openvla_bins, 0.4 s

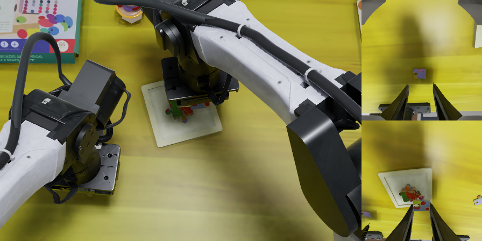R 28 -35 854, 3 33 94, 99 -17 2, 29. L -135 88 827, 1 34 94, 99 9 -4, 45. Camera 853, -2 -31 -95

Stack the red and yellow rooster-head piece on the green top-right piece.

117 131 129 127 125 115 63 128 129 132 128 128 128 127
